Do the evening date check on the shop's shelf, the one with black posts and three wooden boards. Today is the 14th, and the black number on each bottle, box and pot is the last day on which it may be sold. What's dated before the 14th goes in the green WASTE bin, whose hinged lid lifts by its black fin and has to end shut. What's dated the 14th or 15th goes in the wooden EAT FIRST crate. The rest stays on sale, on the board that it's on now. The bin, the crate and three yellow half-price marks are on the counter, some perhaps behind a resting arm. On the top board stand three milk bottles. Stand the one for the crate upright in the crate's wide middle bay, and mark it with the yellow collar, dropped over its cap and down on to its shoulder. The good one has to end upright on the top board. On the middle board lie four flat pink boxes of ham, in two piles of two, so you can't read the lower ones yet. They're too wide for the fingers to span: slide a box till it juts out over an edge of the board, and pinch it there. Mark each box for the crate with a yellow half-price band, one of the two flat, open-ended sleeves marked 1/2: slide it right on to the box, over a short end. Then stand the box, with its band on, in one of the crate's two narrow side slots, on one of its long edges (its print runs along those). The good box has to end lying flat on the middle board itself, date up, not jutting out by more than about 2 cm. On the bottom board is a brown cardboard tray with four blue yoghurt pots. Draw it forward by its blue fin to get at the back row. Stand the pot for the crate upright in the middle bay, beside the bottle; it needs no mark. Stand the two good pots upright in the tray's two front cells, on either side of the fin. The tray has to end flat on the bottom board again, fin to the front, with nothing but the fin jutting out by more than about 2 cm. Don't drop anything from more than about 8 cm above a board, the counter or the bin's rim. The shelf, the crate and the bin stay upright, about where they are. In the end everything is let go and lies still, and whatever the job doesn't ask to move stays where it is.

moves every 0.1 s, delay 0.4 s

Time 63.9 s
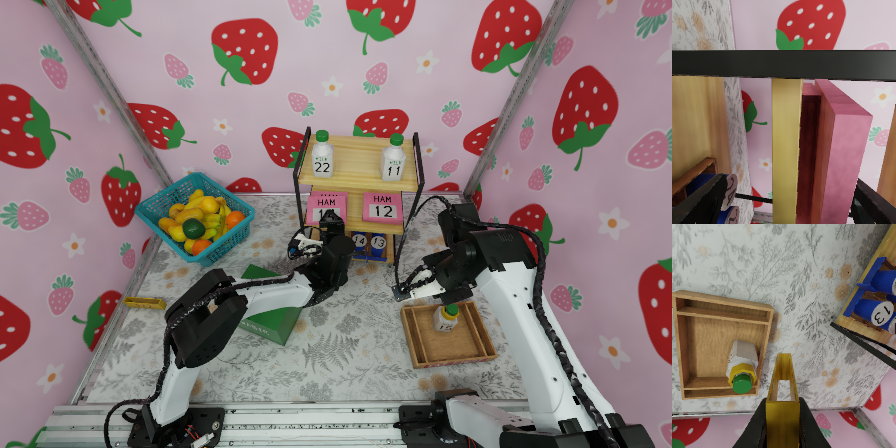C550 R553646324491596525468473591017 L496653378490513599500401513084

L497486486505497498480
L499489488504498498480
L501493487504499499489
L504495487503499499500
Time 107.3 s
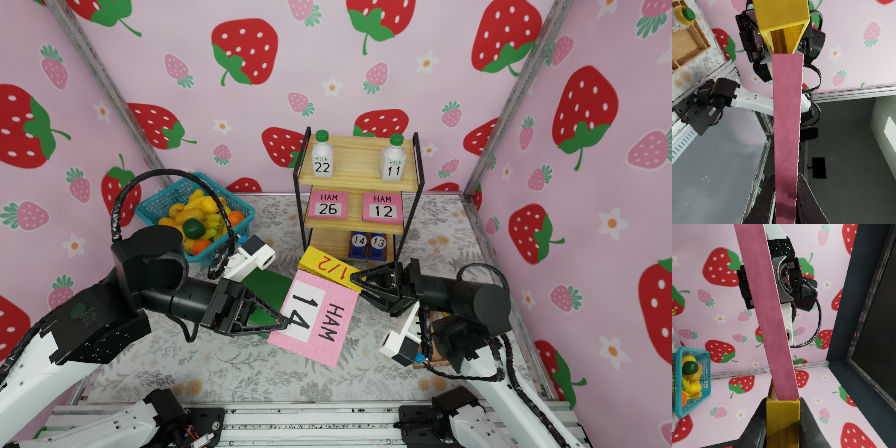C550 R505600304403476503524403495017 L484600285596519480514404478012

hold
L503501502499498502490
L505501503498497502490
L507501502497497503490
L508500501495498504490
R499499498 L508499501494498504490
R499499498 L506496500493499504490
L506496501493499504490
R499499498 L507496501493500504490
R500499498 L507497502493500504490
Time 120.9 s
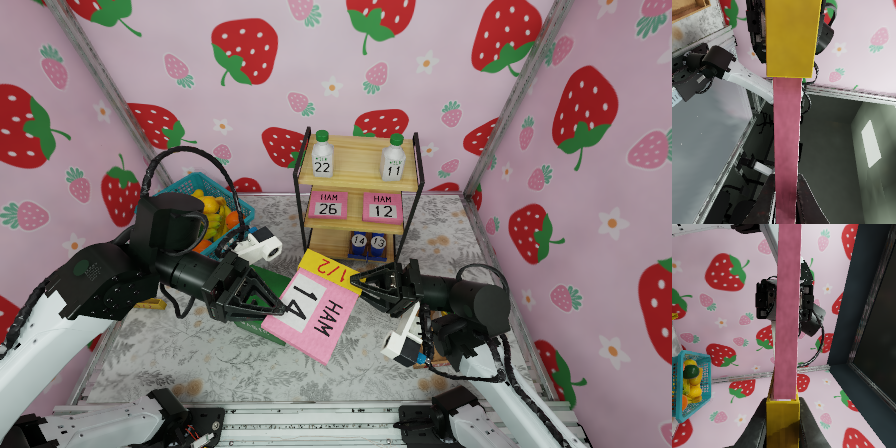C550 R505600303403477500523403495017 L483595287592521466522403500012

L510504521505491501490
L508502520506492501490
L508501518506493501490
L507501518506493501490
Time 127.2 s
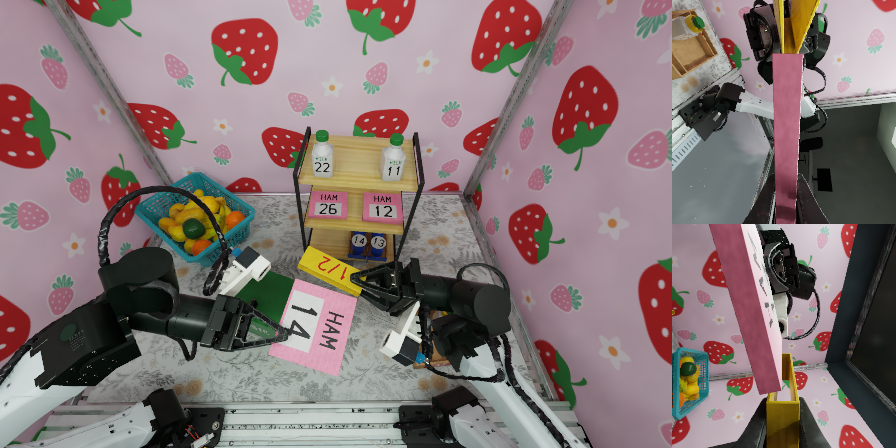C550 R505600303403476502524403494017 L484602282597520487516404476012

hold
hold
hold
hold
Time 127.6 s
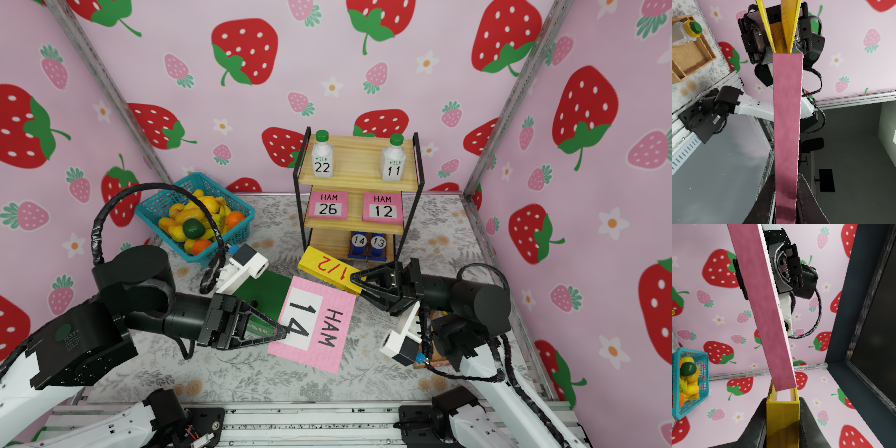C550 R505600303403476502524403494017 L484600282597519488515405473012

L500502502
L501502504
L501503505
L502503506
L503504506
L504504507
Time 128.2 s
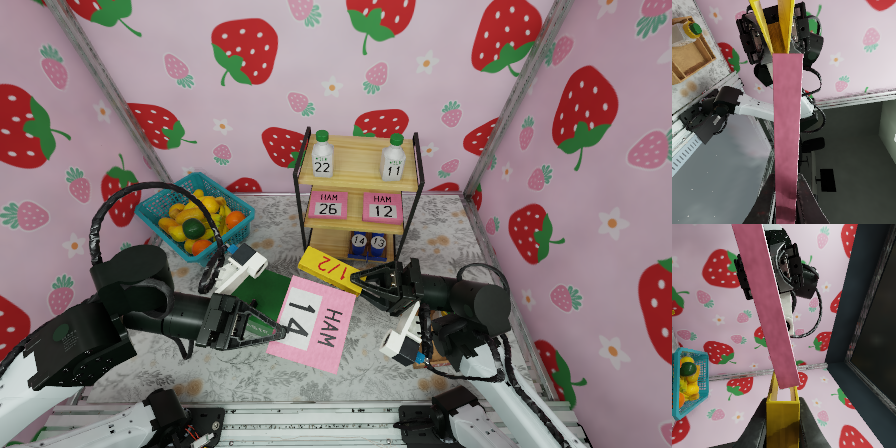C550 R505600303403476501524403494017 L483600282597519488515405473012

L504504505
L504503504
L503503504
L503502504
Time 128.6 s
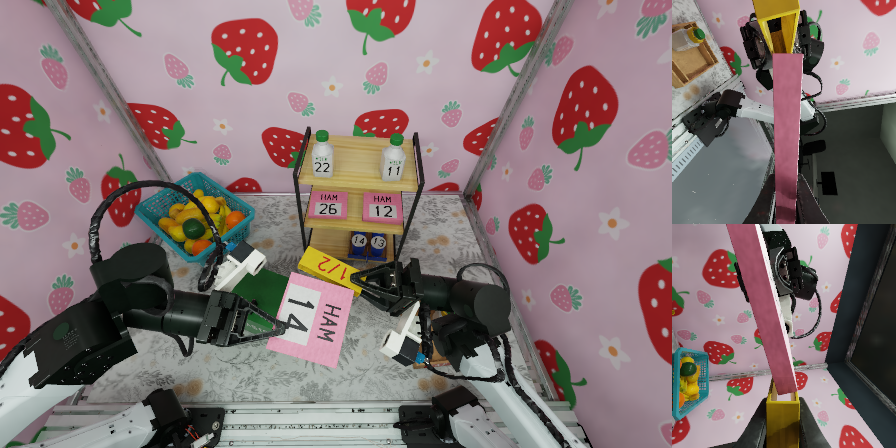C550 R505600303403476501524403494017 L483600284598519489515405472012

L503502503
L503502502
L503501502
L502501501
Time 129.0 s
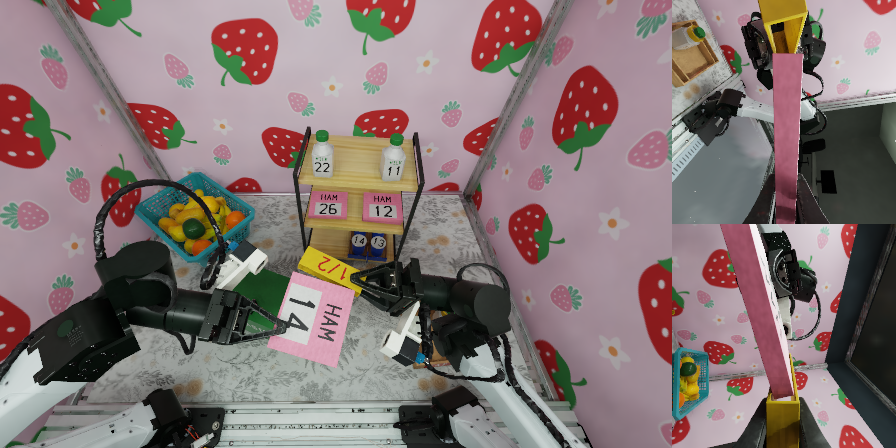C550 R505600303403476501524403494017 L483600284597519489516405473012

hold
hold
hold
hold
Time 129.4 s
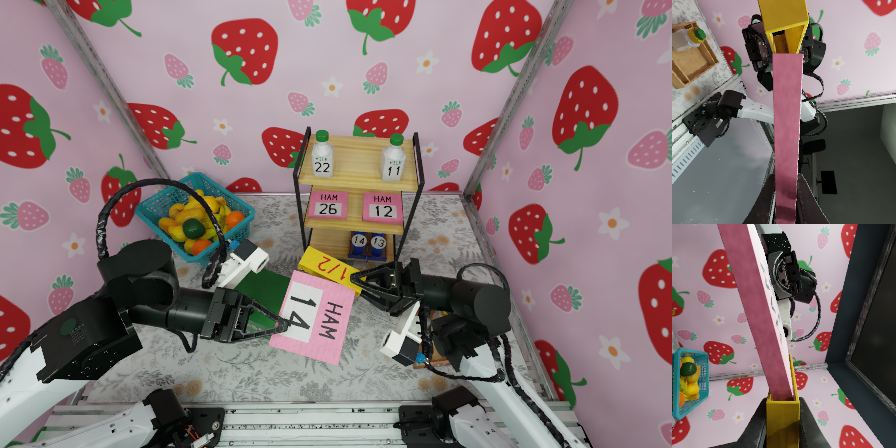C550 R505600303403476501524403494017 L484601285598519489515405473012

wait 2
L501501501497500500490
L503500502494499501490
L504499503492498502490
L504499503491497502490
L504498503490497503490
L504496503490496504490
L504494502490496504490
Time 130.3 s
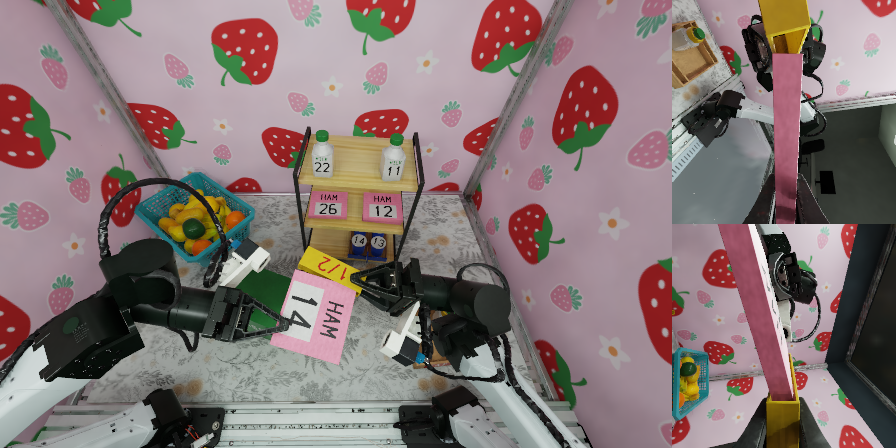C550 R505600303403476501524403494017 L484600285598519488515405475012

L505494502491496504490
L505494502492496504490
L505494502492496504490
L506494502492496504490
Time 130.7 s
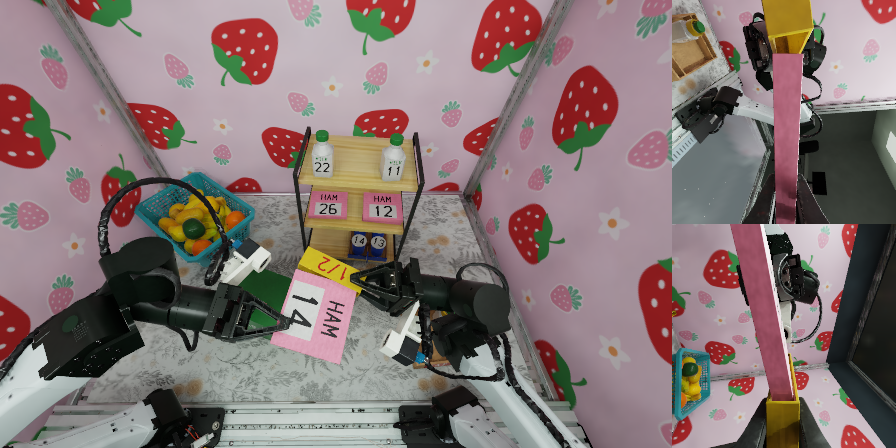C550 R505600304403476501524403495017 L485599285597519488517403482012

L506493501492496503490
L505495502494496503490
L504497502496497502490
L503498502498498501490
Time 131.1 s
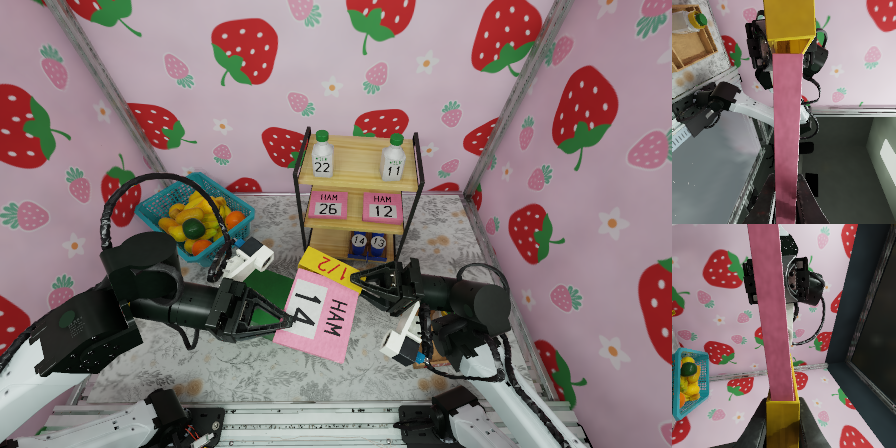C550 R505600303403476501524403494017 L486597285597521488520403488012

L503499502
L503499502
L503499503
L503499502
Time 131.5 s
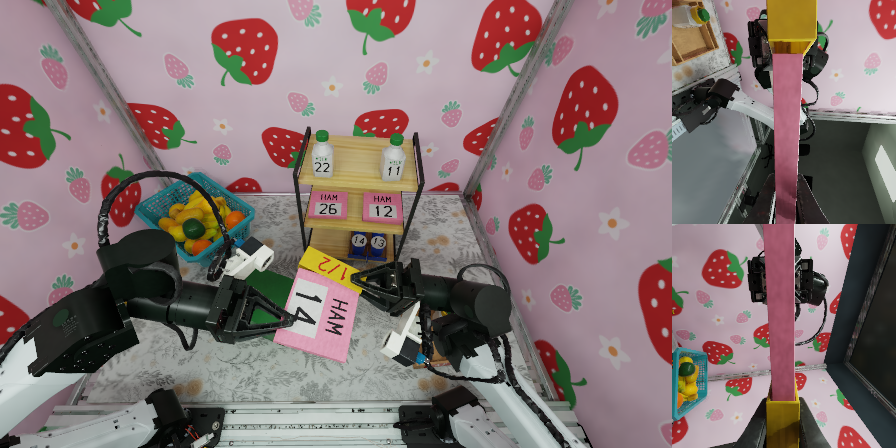C550 R505600303403476501524403493017 L486596285597522489521403492012

L503499502
L503500502
L503500502
L502500502
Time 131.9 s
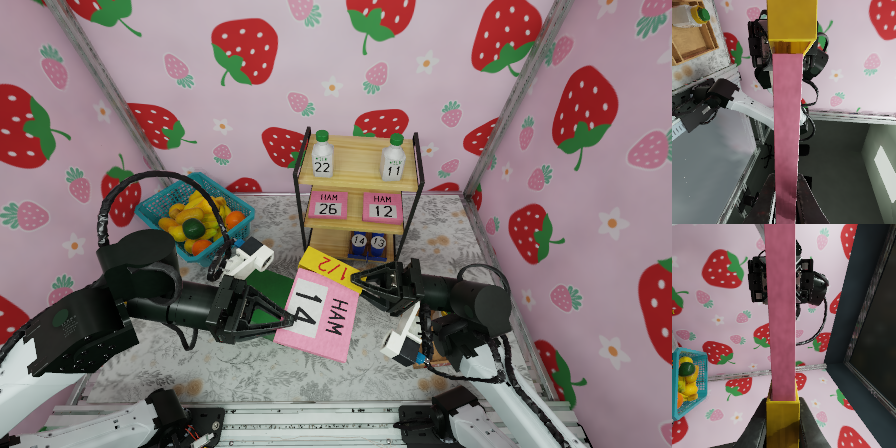C550 R505600303403476501524403493017 L486596285597522489521403493012

L502501502498502502490
L501501501497504502490
L500501503497506502490
L500502503497508502490
L500503504498509501490
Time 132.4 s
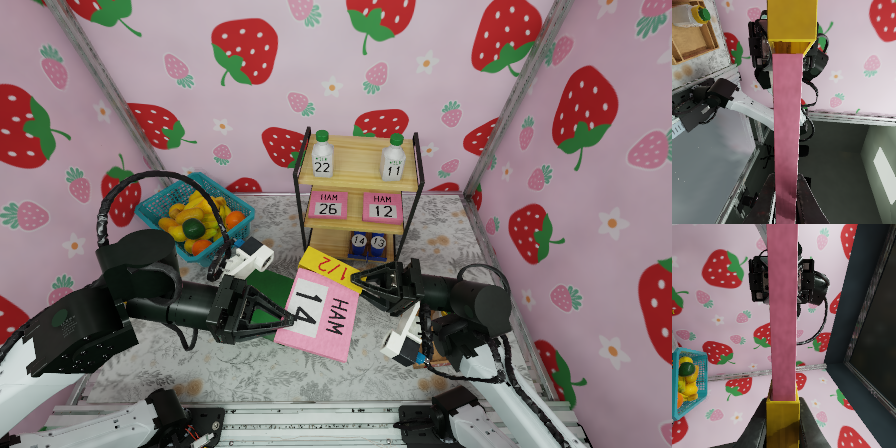C550 R505600303403476501524403493017 L486596285597522489522403494012

L500503505499509501490
L501504506500508501490
L501503507500507501490
L501503505500505501490
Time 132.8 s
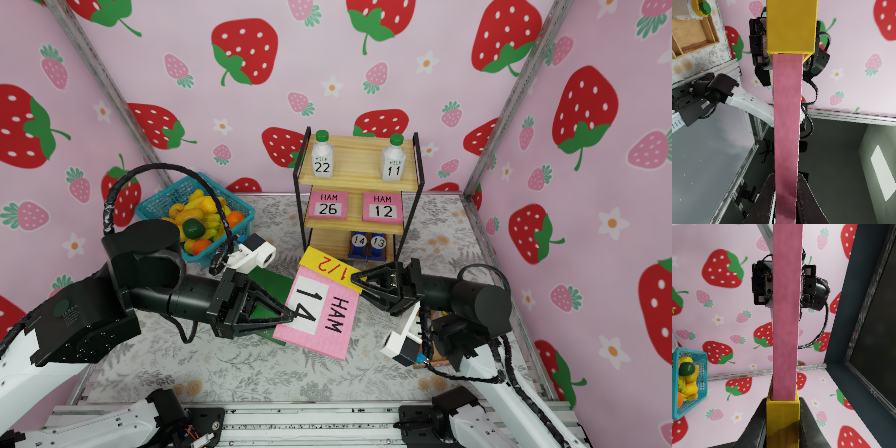C550 R506600303403476501524403493017 L486595286596523485523403496012

L500503503499505501490
L500505503499505501490
L500505503499504501490
L501505505499504501490
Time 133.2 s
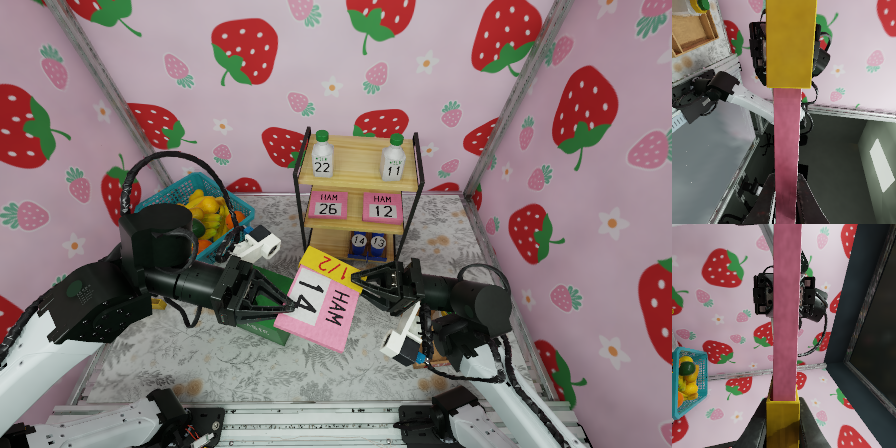C550 R506600303403476502524403493017 L487595290595524480523403496012

L500504505498504501490
L500504503498503501490
L500504500499503501490
L499504498
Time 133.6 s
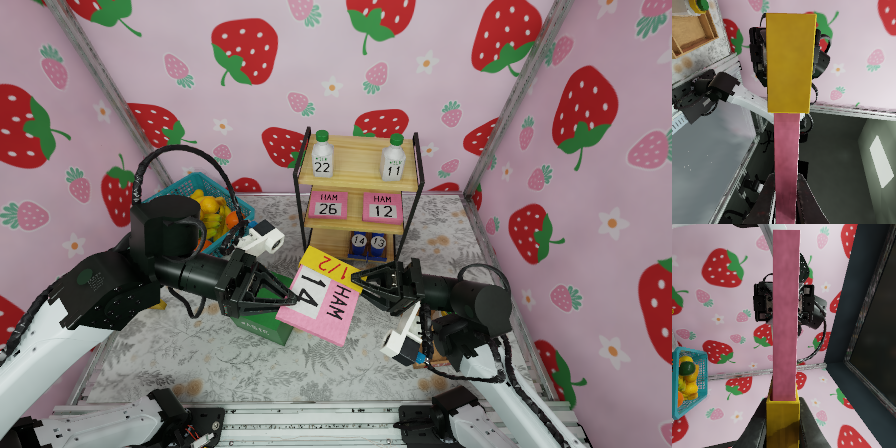C550 R506600303403476502524403493017 L487595292595524478523403495012

L499504498
L499504498
L499504498
L499504498
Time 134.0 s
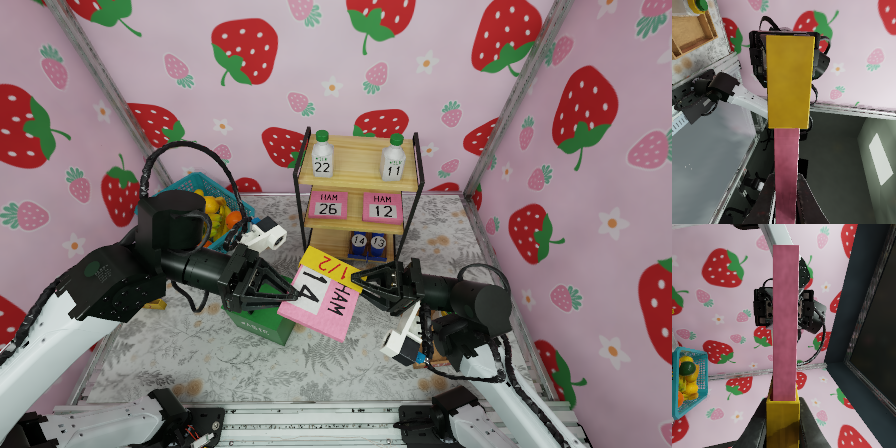C550 R506600303403476502524403494017 L487595293594523477523403495012

L499504498498501502490
L499504498498501502490
L499504501498501502490
L499504504
